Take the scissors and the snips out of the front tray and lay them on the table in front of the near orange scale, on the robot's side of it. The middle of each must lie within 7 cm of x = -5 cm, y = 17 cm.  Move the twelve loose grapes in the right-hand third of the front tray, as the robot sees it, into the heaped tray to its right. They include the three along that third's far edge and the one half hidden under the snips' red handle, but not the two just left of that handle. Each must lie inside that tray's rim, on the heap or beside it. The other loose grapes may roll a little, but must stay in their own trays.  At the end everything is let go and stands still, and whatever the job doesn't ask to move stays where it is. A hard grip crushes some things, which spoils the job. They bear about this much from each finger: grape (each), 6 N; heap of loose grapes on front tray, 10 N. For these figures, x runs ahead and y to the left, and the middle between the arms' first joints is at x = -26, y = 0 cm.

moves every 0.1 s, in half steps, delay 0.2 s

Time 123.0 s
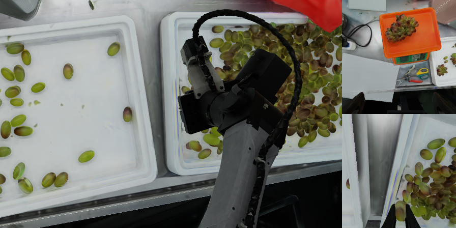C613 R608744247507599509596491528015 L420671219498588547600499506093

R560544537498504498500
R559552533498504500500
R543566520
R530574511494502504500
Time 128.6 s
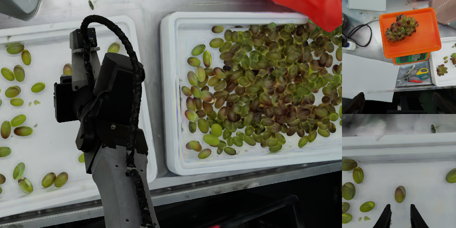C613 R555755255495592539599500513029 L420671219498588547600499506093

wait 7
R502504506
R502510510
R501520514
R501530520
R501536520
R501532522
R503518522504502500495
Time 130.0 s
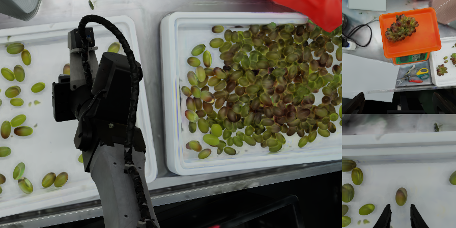C613 R554758256495593537599500513029 L420671219498588547600499506093

R505506524506502498495
R505504520504502498495
R505504516502502498495
R505506514502502500495
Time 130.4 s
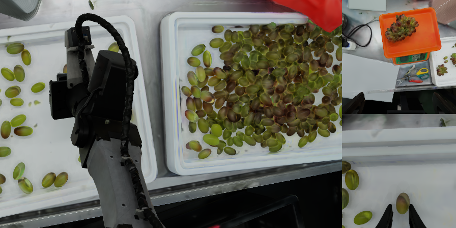C613 R554759257495592538599500513024 L420671219498588547600499506093

R505506514502502500495
R506506510502502500495
R504504506
R504502502
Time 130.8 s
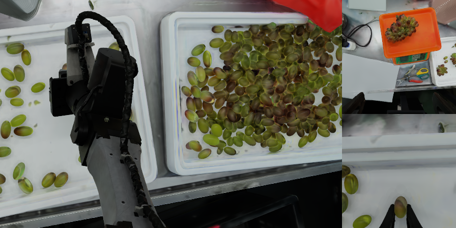C613 R554760258495592539599500513016 L420671219498588547600499506093

hold
hold
hold
R502494496
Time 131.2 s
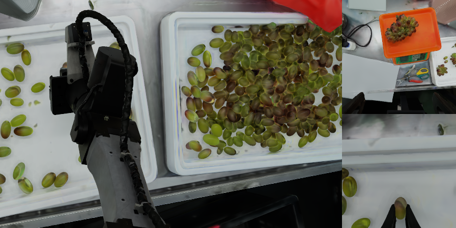C613 R554760259495592540599500513015 L420671219498588547600499506093

R502486492
R503476488
R501464482
R501464482
R501468486
R501478486
R501486484
R501484486
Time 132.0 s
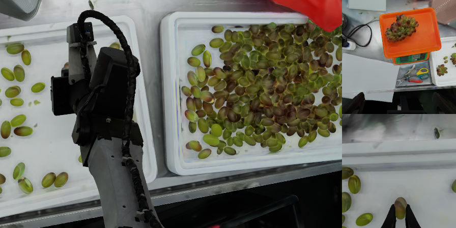C613 R554758258495592540599500513015 L420671219498588547600499506093

R501484486
R500486490
R498490494
R498496496
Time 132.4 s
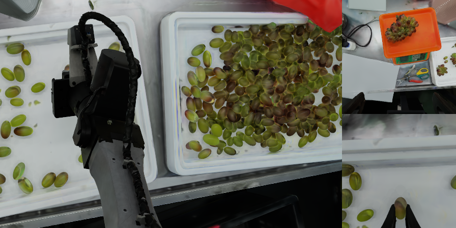C613 R554756257495592539599500512015 L420671219498588547600499506093

R498502496
hold
hold
hold
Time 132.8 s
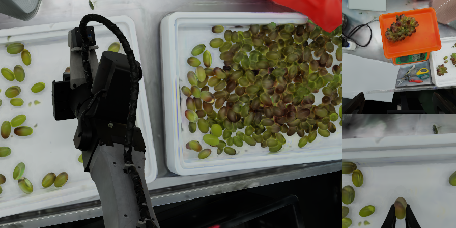C613 R554756256495592539599500512015 L420671219498588547600499506093

hold
R510482492498500500500
R521464483494504500500
R543452476490510502500
R561450477486514503500
R575460481482516503500
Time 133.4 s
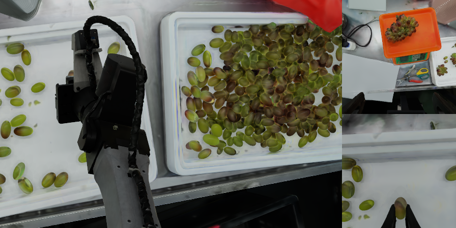C613 R556754254495593537599501511015 L420671219498588547600499506093

R577474480478516505500
R573486475476516505500
R571500471474514507500
R572516469470516507500
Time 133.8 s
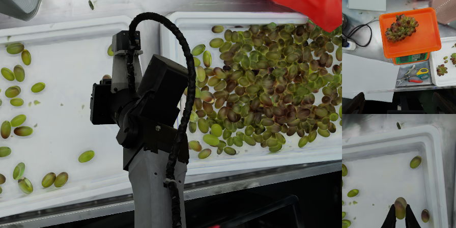C613 R569745253498594534600502501015 L420671219498588547600499506093

R574526467468516507500
R575526469468516507500
R577524470468516505500
R579526470468516503500
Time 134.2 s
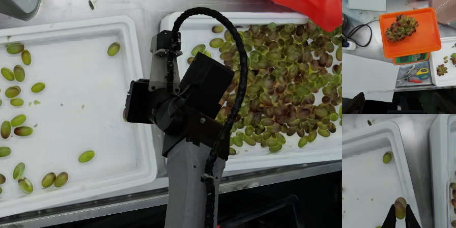C613 R584743251498597524599504490015 L420671219498588547600499506093

R578528468468518503500
R578532466466518502500
R576534465466518502500
R576540465466518500500
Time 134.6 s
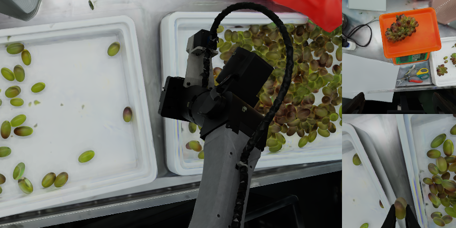C613 R599743250500599516598503480015 L420671219498588547600499506093

R572546463468518503500
R556558465472512503500
R540566466478508503500
R515556471482504503512
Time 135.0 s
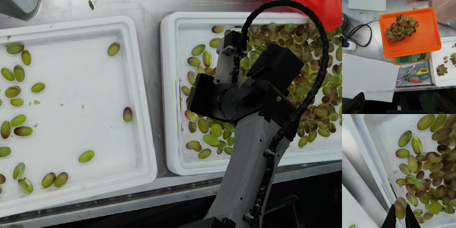C613 R610745249502600509596501472015 L420671219498588547600499506093

R505540480486502501512
R501528488488500501507
R498526490488500501500
R498526490488500501500
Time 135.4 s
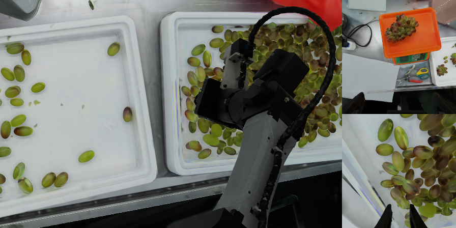C613 R614749246501600504595501469026 L420671219498588547600499506093

R500528490490500502500
R496502490492502500500
R494470494496504498500
R488442501502510492500
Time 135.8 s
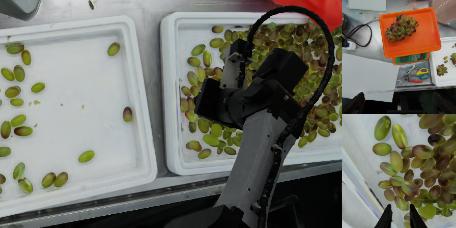C613 R614752245500600501595500469026 L420671219498588547600499506093

R481424511509514488500
R461426524515518485500
R442438533517520483500
R430458543519522481500
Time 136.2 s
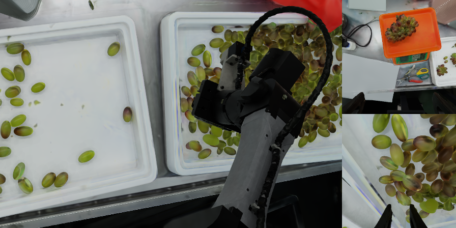C613 R612747244502600500594498465026 L420671219498588547600499506093

R428474551523524481500
R431476553525526479500
R437472555527530477500
R441466559531530477500
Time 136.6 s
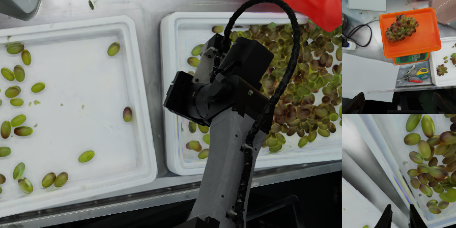C613 R599746248507600502591495460026 L420671219498588547600499506093

R439464559531532477500
R437466557533532480500
R437468555533532480500
R441478555533532480500
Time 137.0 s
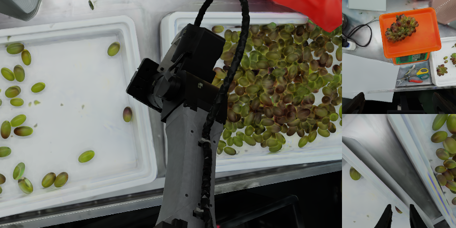C613 R584747254516598509586490450026 L420671219498588547600499506093

R449482556533530482500
R470480547529526485500
R490492542525522487500
R506504536523520489500
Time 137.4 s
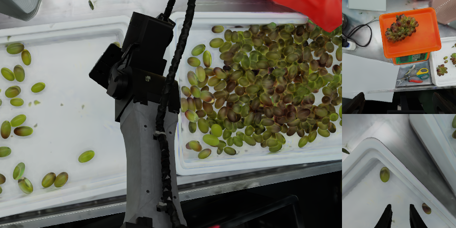C613 R573748260524596515580490442026 L420671219498588547600499506093

R509516530518516491500
R503526524514512493500
R499530520510510492500
R497526518508508494500
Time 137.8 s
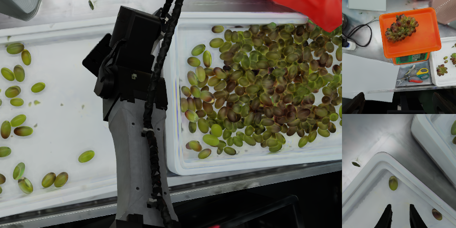C613 R573749264528594521576492436026 L420671219498588547600499506093

R499520518508508494500
R501516516508506494500
R501514518508506494500
R499514518508506494500
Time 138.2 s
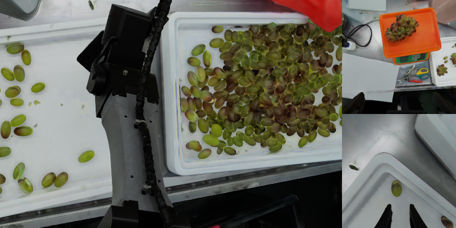C613 R573753265529593521575492434026 L420671219498588547600499506093

R499512514508506494500
R499506512508506494500
R502500510508504494500
R502500508506504496500
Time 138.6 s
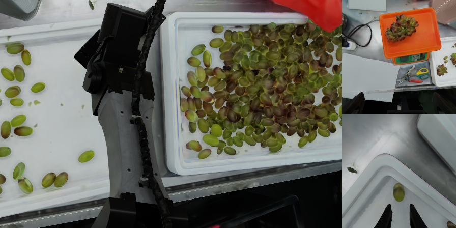C613 R573755267530593522574492433026 L420671219498588547600499506093

R500500506504504496500
R500500504504504496500
hold
hold
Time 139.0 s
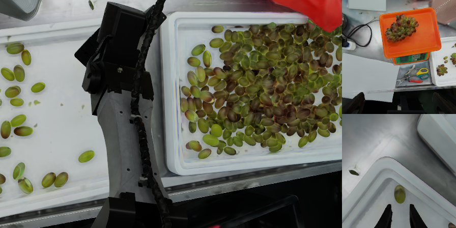C613 R573755267531592523573492432026 L420671219498588547600499506093

hold
hold
hold
hold
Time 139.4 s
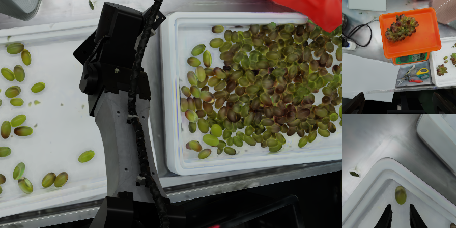C613 R573755268532592524572492431026 L420671219498588547600499506093

hold
R504502500
R508502498
R510506500
R512512503
R514520503
R514526505
R514524507
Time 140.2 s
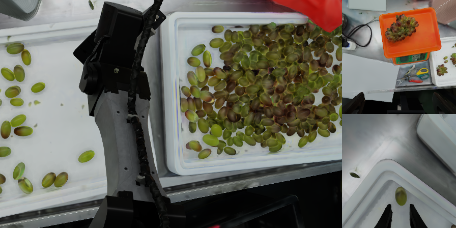C613 R573756268532591524572492431026 L420671219498588547600499506093

R516518509
R514508509502500500495
R514500509502500500495
R512496509502500500495
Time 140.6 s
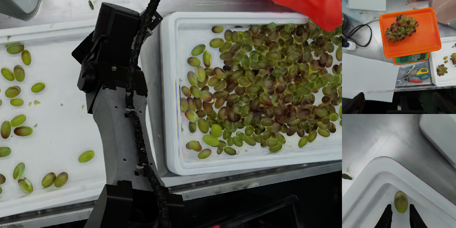C613 R573760268532592523572492431026 L420671219498588547600499506093

R512496509502500500495
R512496509502500500495
R512496509
R510496508
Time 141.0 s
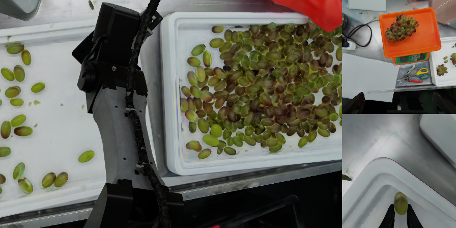C613 R574760268532592523572492431017 L420671219498588547600499506093

R506496506
R502498504
R498490502
R494484500
